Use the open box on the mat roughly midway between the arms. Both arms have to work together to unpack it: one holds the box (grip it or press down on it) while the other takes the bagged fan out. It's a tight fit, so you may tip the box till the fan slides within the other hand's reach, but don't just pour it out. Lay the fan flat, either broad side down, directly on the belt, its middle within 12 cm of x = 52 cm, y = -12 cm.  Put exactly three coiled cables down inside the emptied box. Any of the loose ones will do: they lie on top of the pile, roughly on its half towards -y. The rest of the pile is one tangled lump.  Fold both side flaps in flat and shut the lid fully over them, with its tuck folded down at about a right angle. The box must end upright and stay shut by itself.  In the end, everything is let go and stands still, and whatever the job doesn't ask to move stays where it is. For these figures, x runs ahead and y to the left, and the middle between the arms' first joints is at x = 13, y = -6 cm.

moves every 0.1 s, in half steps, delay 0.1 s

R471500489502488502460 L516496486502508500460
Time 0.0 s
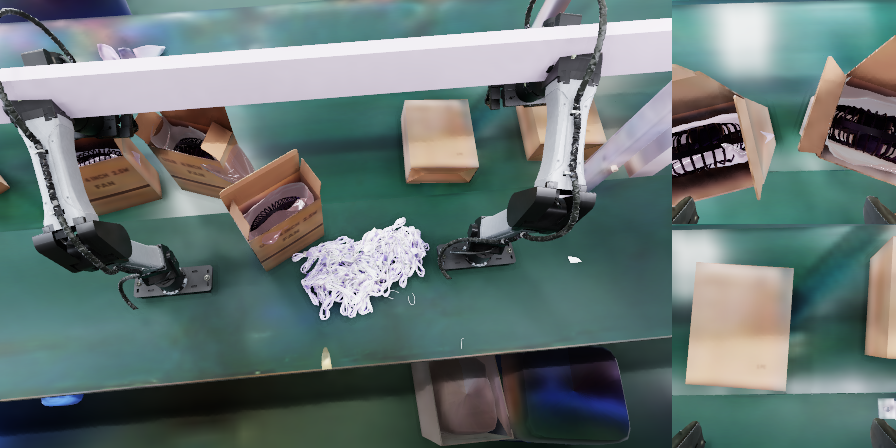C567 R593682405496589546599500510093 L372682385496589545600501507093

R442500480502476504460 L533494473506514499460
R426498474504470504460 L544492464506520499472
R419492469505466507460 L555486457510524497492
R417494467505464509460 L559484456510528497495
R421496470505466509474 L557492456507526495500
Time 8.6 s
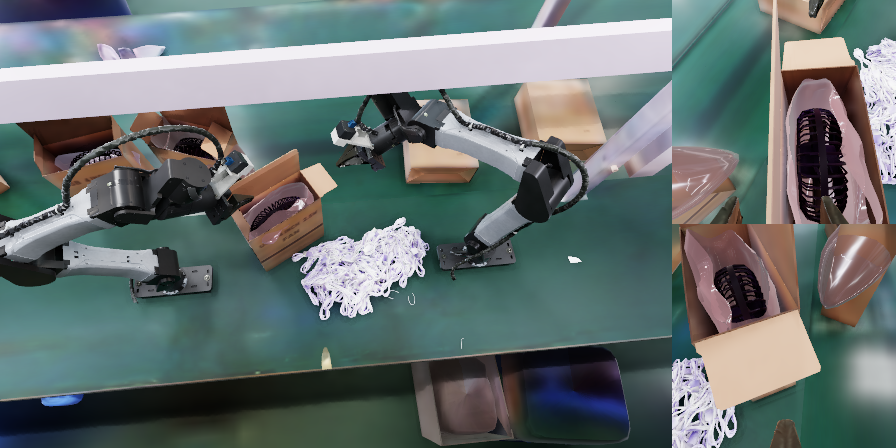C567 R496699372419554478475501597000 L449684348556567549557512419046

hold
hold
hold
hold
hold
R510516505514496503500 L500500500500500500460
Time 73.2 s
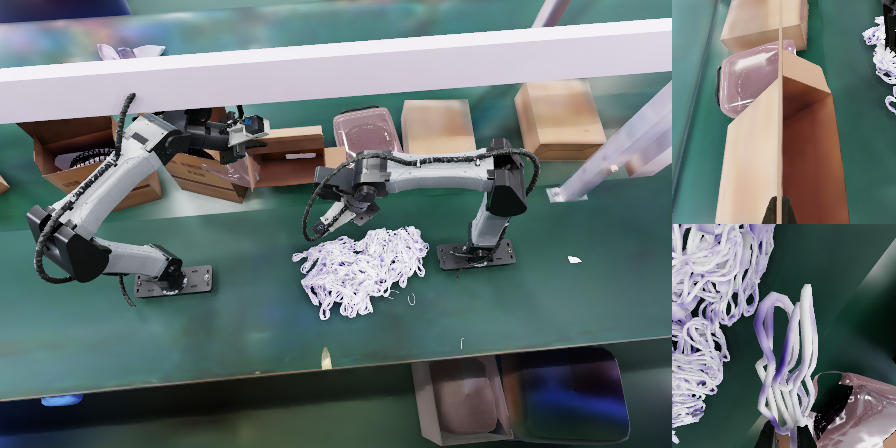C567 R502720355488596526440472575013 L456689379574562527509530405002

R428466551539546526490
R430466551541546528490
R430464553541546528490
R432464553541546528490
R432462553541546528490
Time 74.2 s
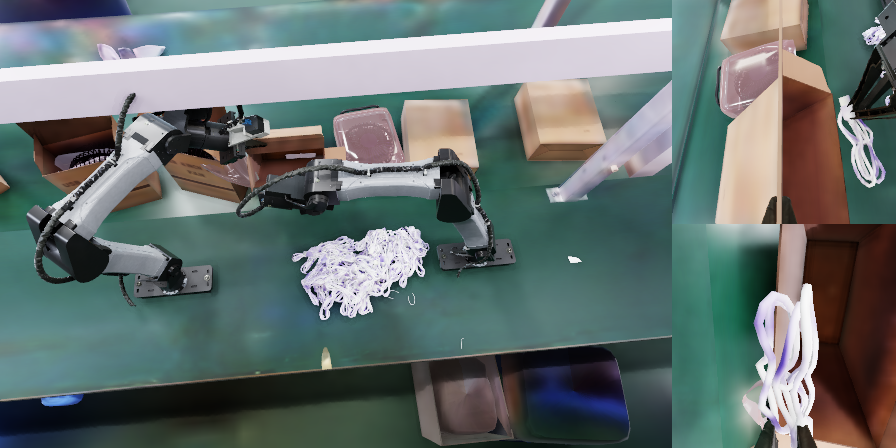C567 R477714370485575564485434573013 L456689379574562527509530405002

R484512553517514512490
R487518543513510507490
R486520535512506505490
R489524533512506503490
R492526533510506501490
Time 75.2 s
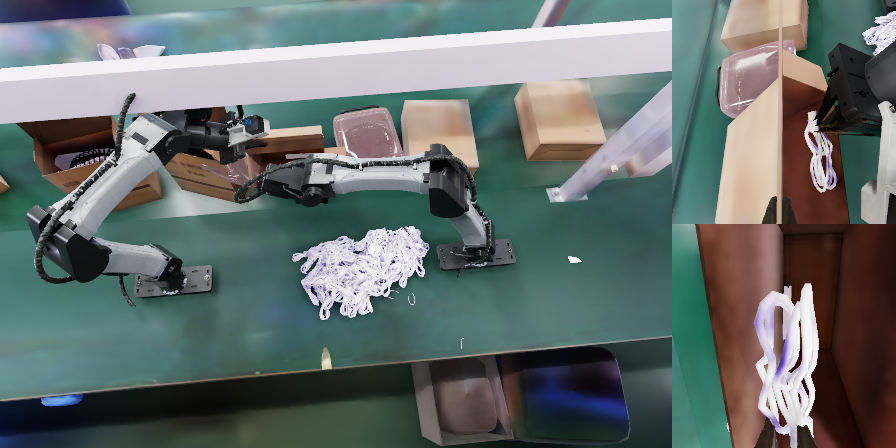C567 R475719379485572568491431572013 L456689379574562527509530405002

R494516519508504501490
R496512516508504501490
R496512516508504501490
R498512516508506501490
R498512516508506501490
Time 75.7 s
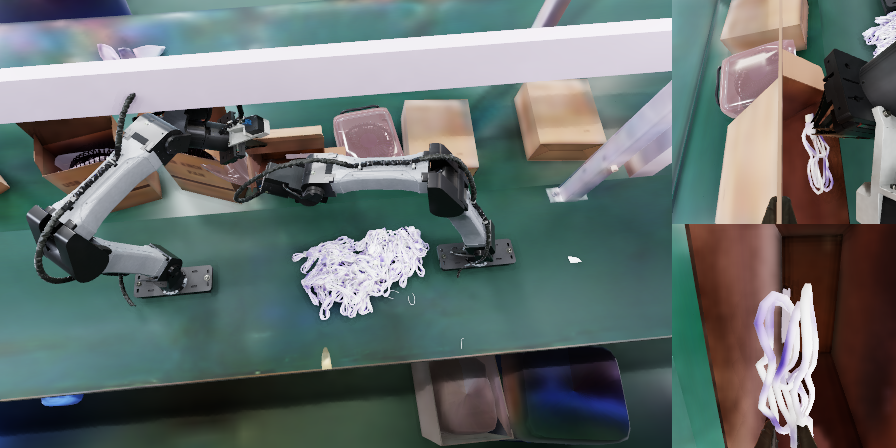C567 R474719380484572568491430571013 L456689379574562527509530405002

R501510514508506499490
R501504510506504501490
R499498506
R500496504
R500496502
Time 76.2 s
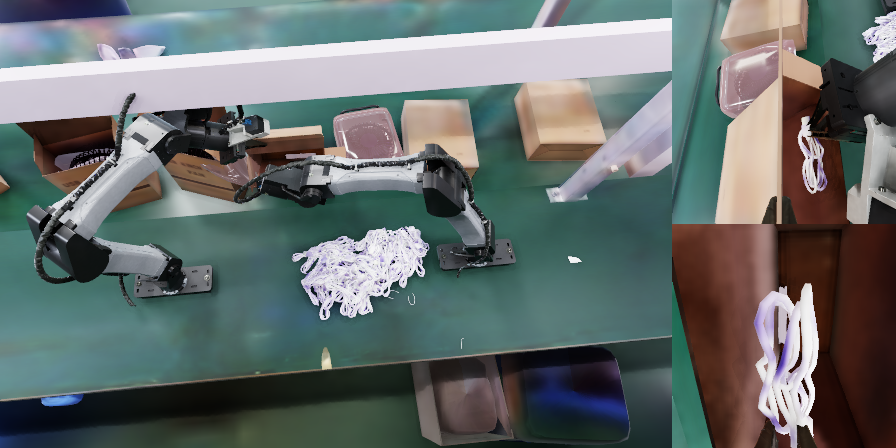C567 R474721382486569571492428569013 L456689379574562527509530405002

hold
hold
hold
hold
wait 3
R500496498500500500521
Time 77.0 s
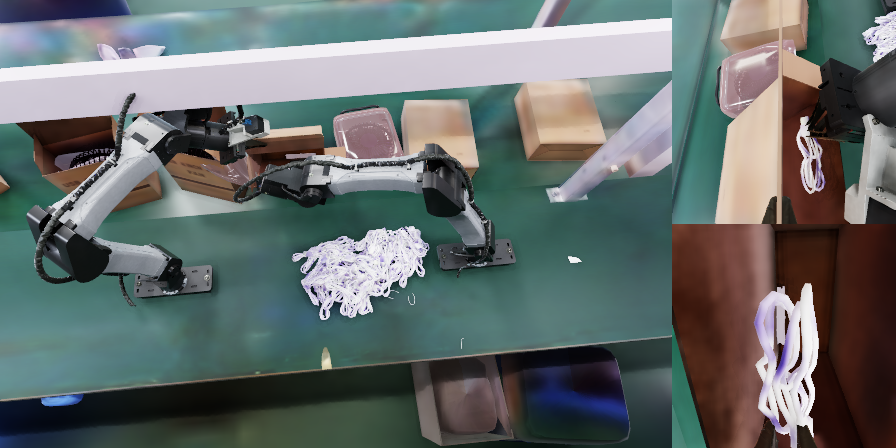C567 R474721382486569571492428569013 L456689379574562527509530405002

R500496498500500500521
R500496498500500500518
hold
hold
hold
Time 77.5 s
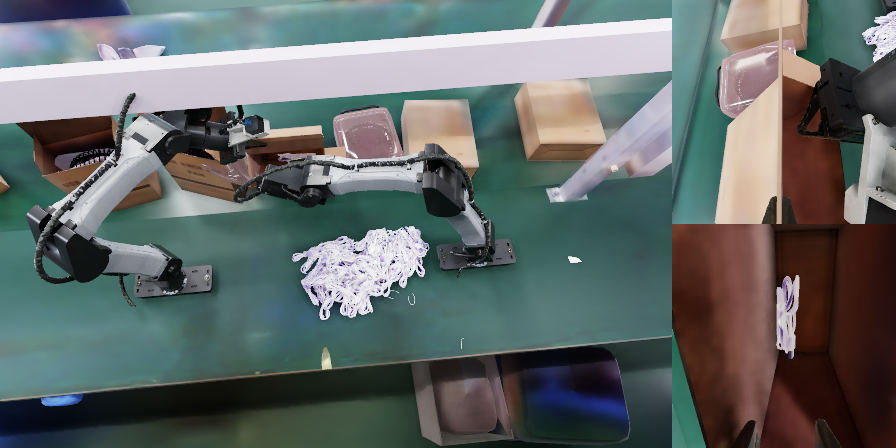C567 R474721382486569571493428569033 L456689379574562527509530405002

R505474474
R509450451
R521434432496494498500
R529428415492486495500
R550450421487476487500
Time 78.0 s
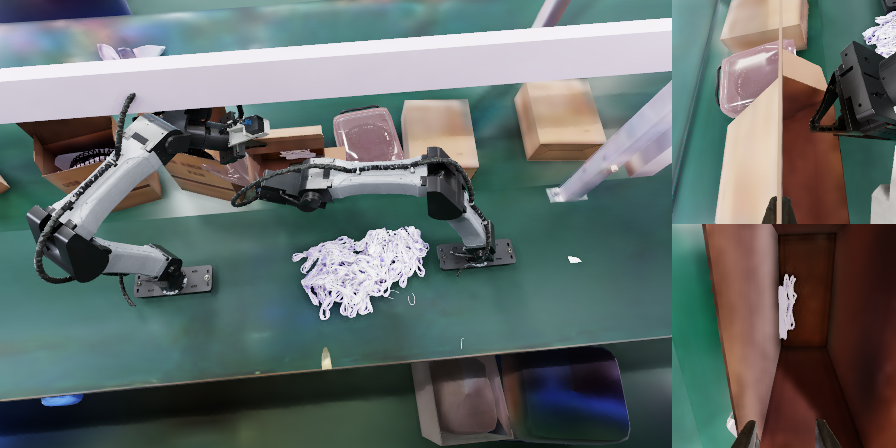C567 R476715374486570570490429569033 L456689379574562527509530405002

R557468434482470482500
R562494444478462478500
R558518446475458473500
R552530445475454471500
R544530442472450475500
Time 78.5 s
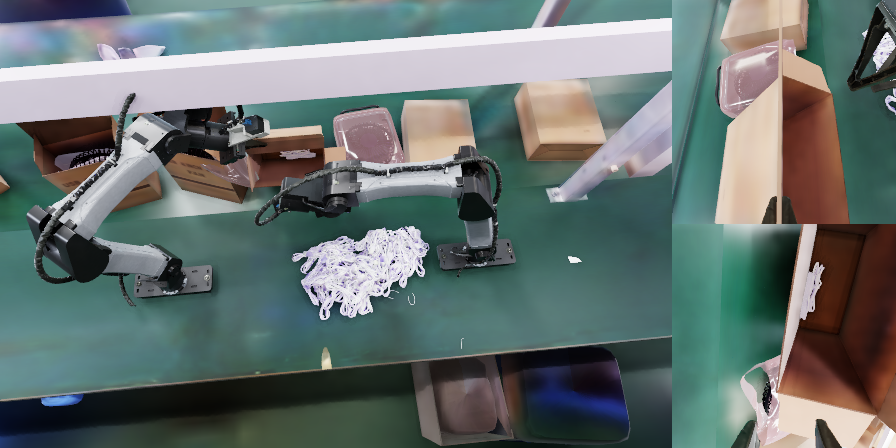C567 R488712364483579559469439573033 L456689379574562527509530405002

R540528440472448477500
R538524440472448479500
R536522439472448479500
R539524438470448479500
R543526436470448477500
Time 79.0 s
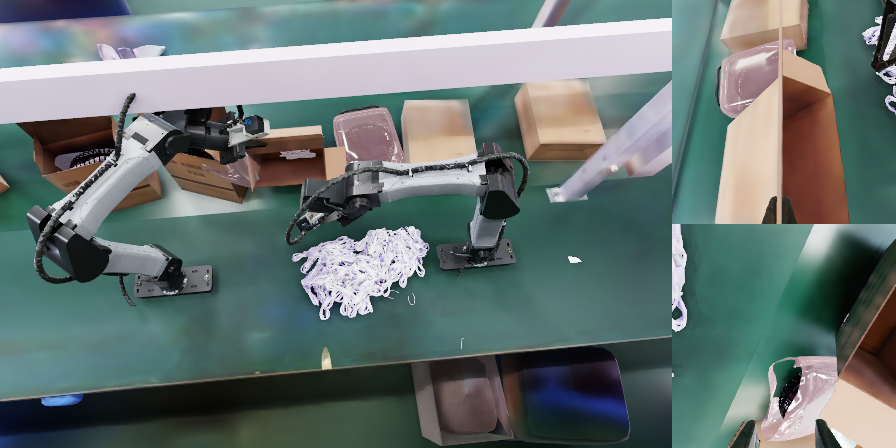C567 R497717357482589543443455569033 L456689379574562527509530405002

R547526437470448477500
R551526437470448475500
R555528437471446473500
R559528436471446473500
R561528436471446473500
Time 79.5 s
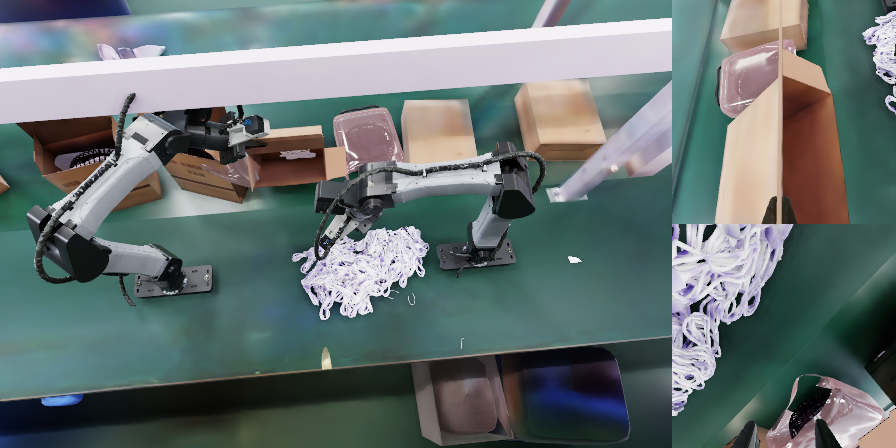C567 R505721349485596526421473556033 L456689379574562527509530405002

R546520448476460479500
R543516450476462481500
R541516454478464482500
R547518455478464482500
R536512462482472484500
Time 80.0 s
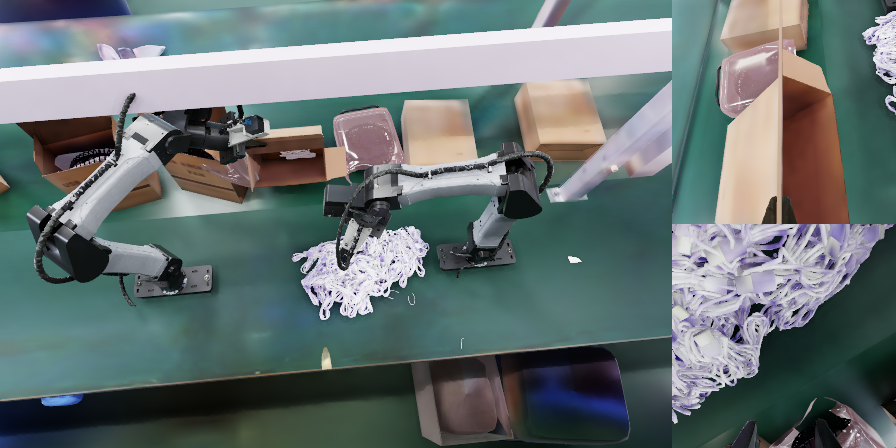C567 R511724343491599514410486541033 L456689379574562527509530405002

R534510463481476486500
R532508465483478488500
R534510465483478486500
R534510465485478486500
R534508467485478486500
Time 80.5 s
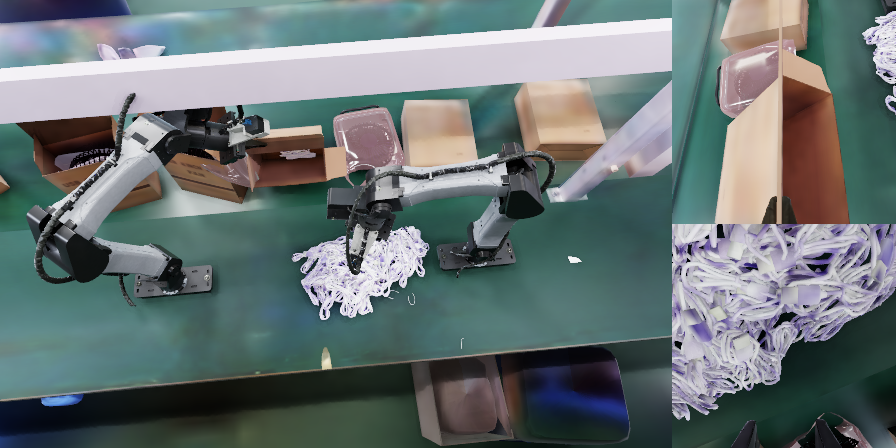C567 R514725340495600508406492533033 L456689379574562527509530405002

R534510467483480486500
R533508471485482488500
R529506475487486491500
R524504478489488493500
R520502478489490493500
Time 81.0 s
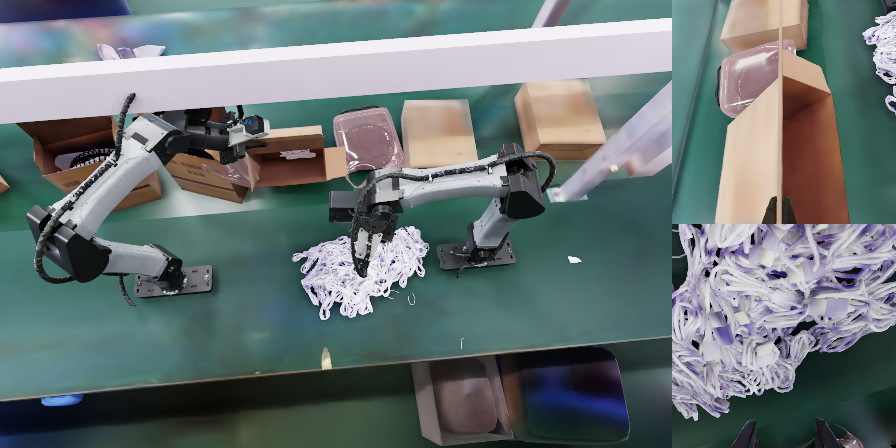C567 R516727338498600505404496527033 L456689379574562527509530405002

R518502480489492493500
R518502480491492493500
R518502482491492493500
R516502484493494493500
R513500489494496495500
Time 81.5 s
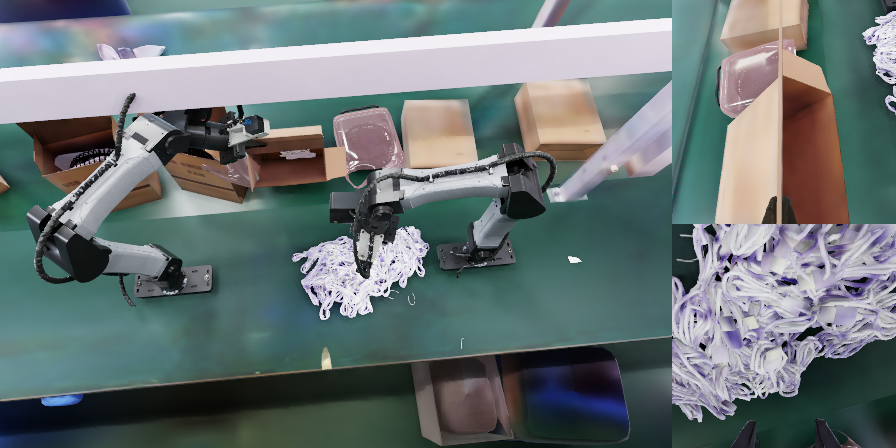C567 R518727336500600502403499525033 L456689379574562527509530405002

R507500493
R504500498
hold
hold
hold
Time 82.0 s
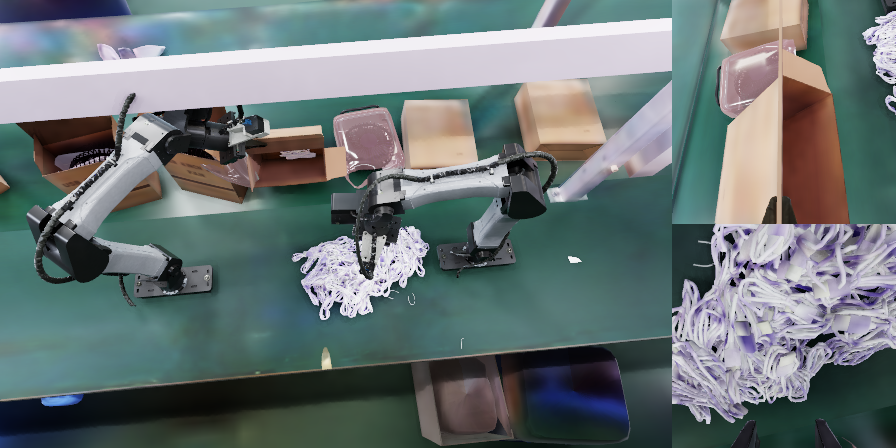C567 R519727335501600500403501523033 L456689379574562527509530405002

hold
R498524500500506500509
R496546498500510500509
R494546497500510502505
R484544496501512506500
R478540496501510508500
R478540496501510506500
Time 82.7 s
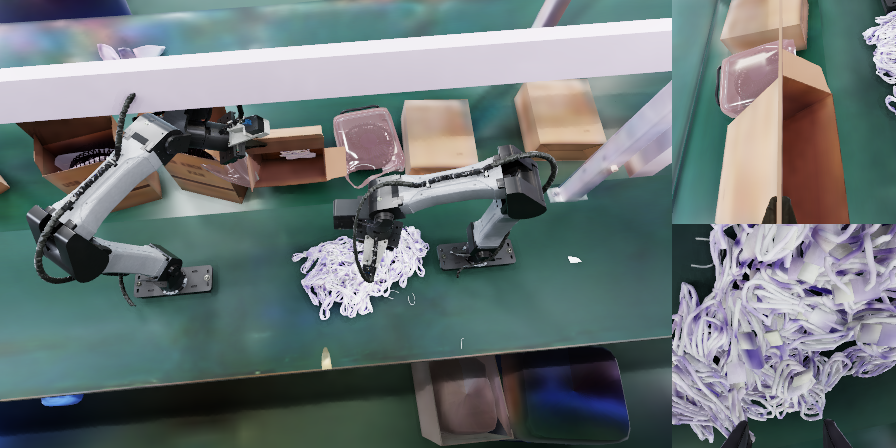C567 R521734335503600500404503526041 L456689379574562527509530405002

R480538498499508506500
R480534500500506504500
R484534500500506502500
R484526500
R486524501
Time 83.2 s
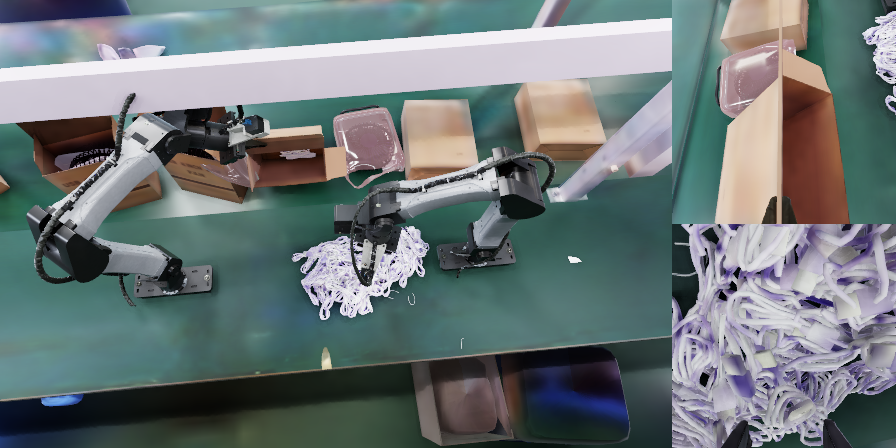C567 R520739335501600500404501528041 L456689379574562527509530405002

R488526501
R490530501
R490530501
R488522501
R488516501
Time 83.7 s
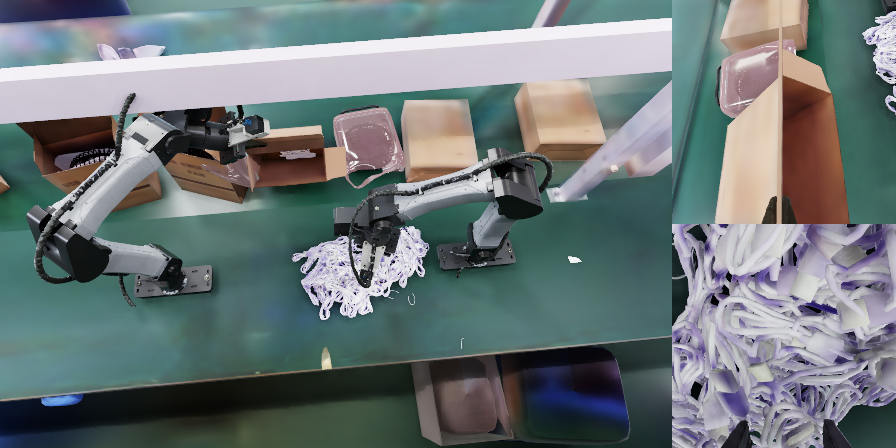C567 R520742335501600500404501528041 L456689379574562527509530405002

R488514501
R490514501
R492512501
R492512501
R494510499
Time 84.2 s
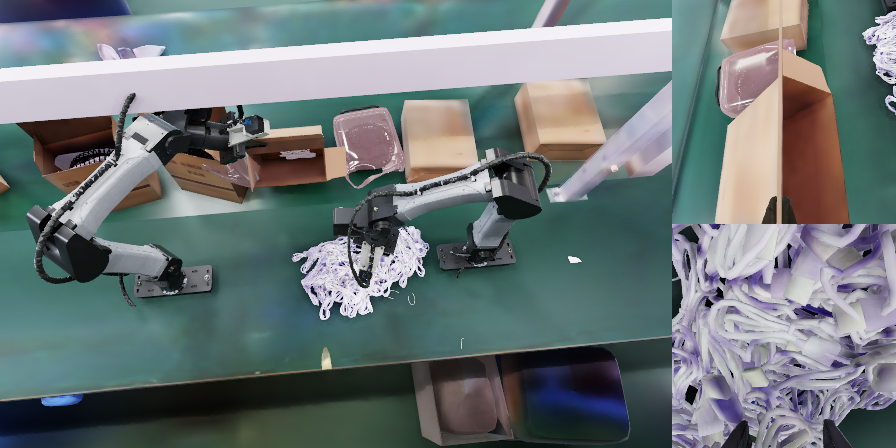C567 R520743335501600500404501529042 L456689379574562527510530405002

R494506499
hold
hold
hold
hold
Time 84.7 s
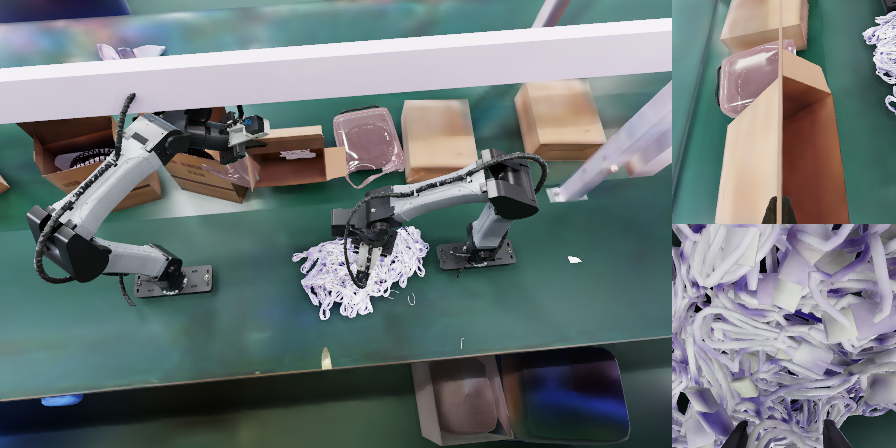C567 R518743335501600500405500530042 L456689379574562527510530405002

R502500500500500500460
R500500500500500500460
R502500500500500500473
R502500500500500500473
R502500500500500500473
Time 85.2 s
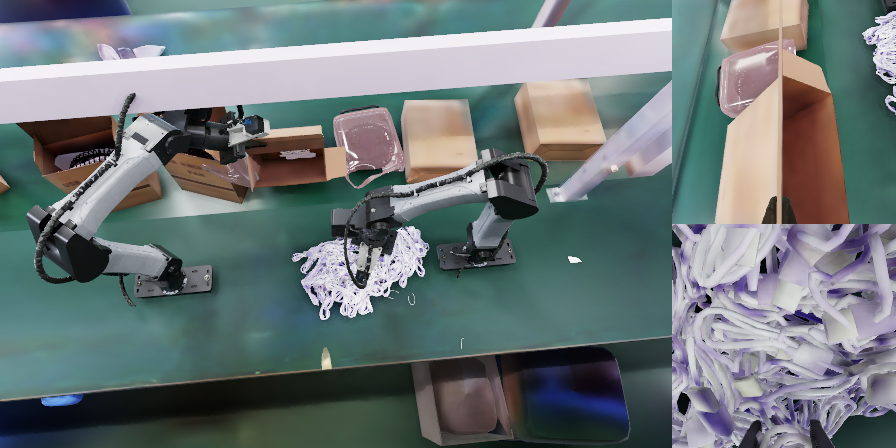C567 R518744335501600500405501530027 L456689379574562527510530405002

hold
hold
R493478487
R487458474
R481434472
R480422476
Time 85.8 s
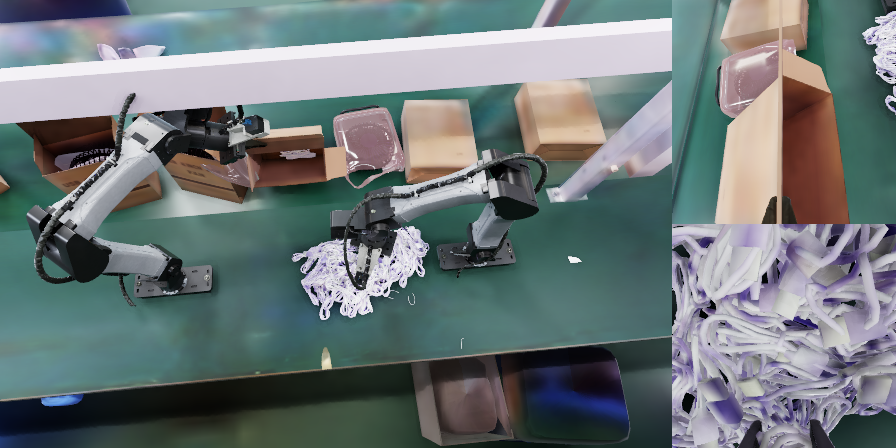C567 R516739332499600500404499529027 L456689379574562527510530405002

R482416496504506500490
R485416510506510503490
R473428525509520511490
R462442538514530518490
R453452547518536524490
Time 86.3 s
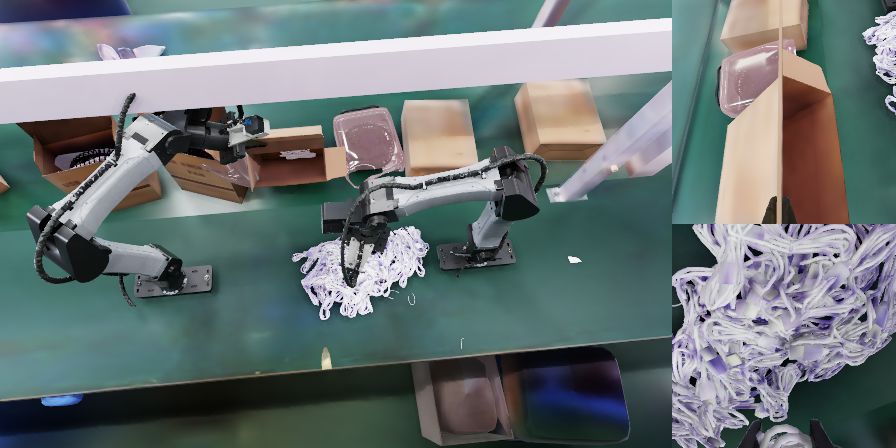C567 R510725332492600502407492536027 L456689379574562527510530405002

R442454554519540530490
R434452555520542536490
R426448555522542540490
R420444556521544544490
R416440558521544546490
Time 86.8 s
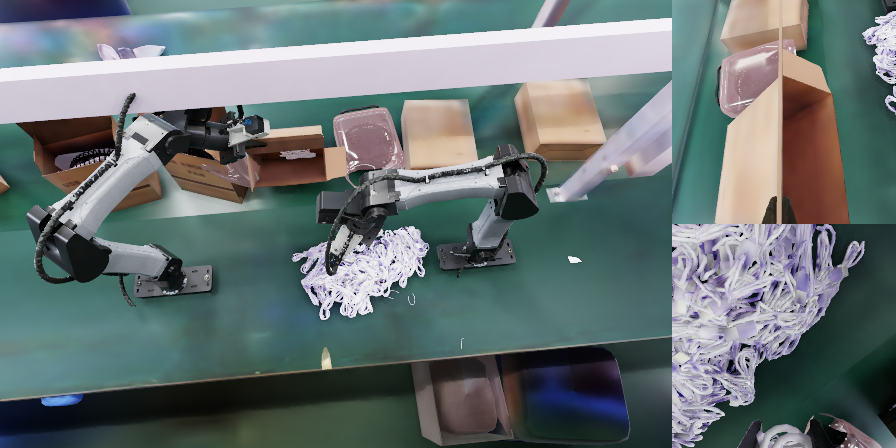C567 R501720339479597514420475554027 L456689379574562527510530405002

R413440559521544546490
R413442561523544547490
R413442561523546547490
R413442561523546549490
R413436563523546549490
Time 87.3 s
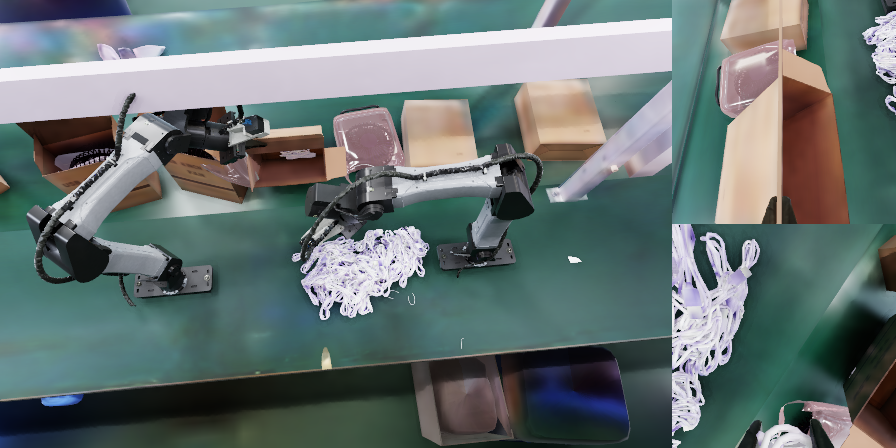C567 R489714347465588531442454567027 L456689379574562527510530405002

R413432563523548551490
R413432565523548551490
R415432567523548553490
R419448578523544549490
R424462589521542546490
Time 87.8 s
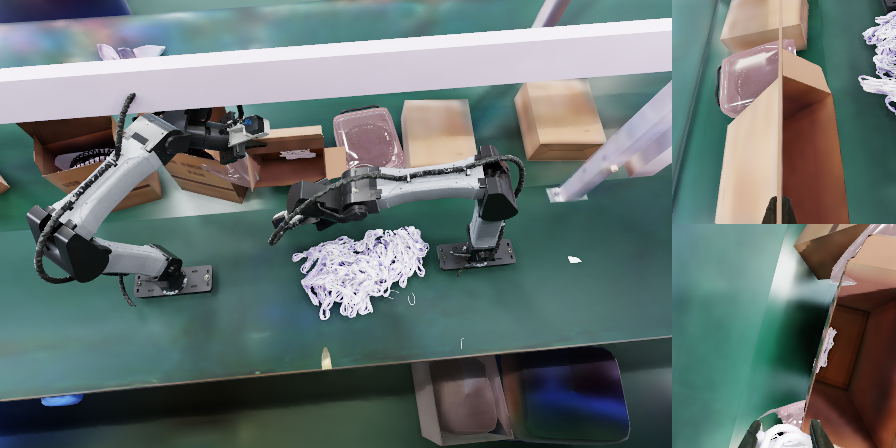C567 R476709356457576549470437572027 L456689379574562527510530405002

R442466574518532538490
R452482571515524532490
R459494568511514527490
R468496555510510521490
R472512557508508515490
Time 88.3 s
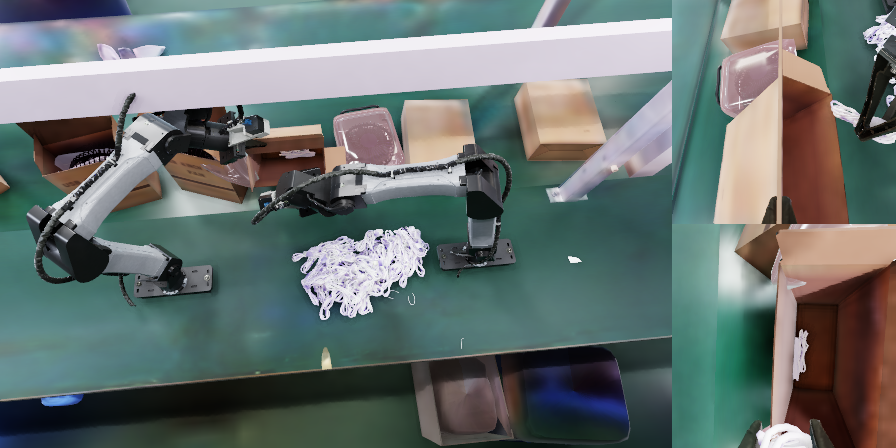C567 R470712367455568558488431572027 L455690380572563528510531405002

R474518554509506511490 L502496496
R476522556509504509490 L505494494
R481514546509504509490 L507492493498504496498
R482510540507502507490 L507490495500504496498
R484510535507502507490 L507490495501504494498
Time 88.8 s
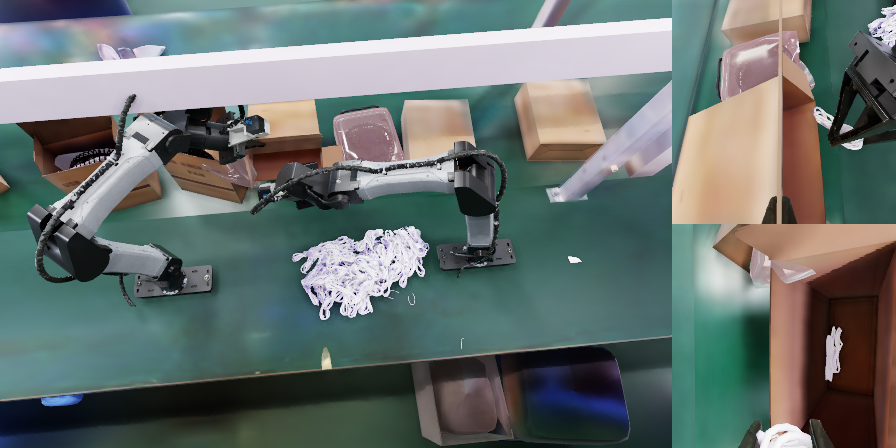C567 R468716374454566559490430571027 L455691380571564528511530405002

R484512535505502507490 L507488495501504494498
R484514535506502505490 L506488497501504494498
R485512533506502505490 L506488497501504494498
R485508533506502505490 L506488499
R487506533507504507490 L506490499
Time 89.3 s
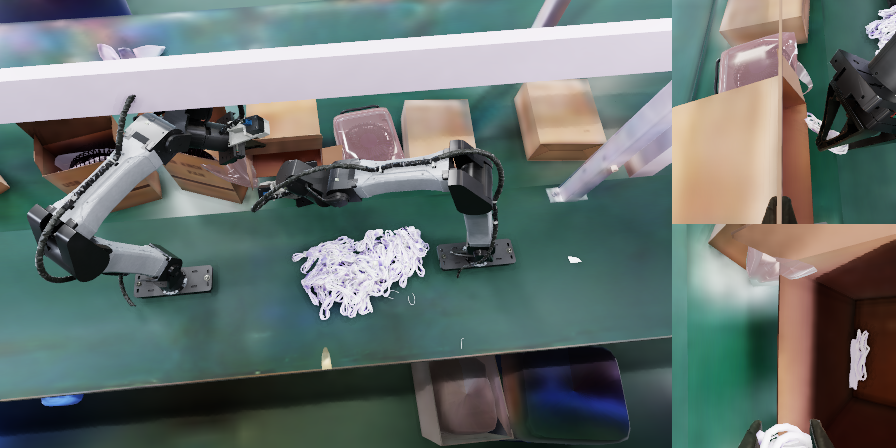C567 R467720376454567559489430571027 L455691380572564527510529405002

R487506533507504507490 L504490498
R487504529507504507490 L504492498
R489500527505504507490 L504492500
R489496525505504507490 L502494500
R490494523505504507490 L502494500
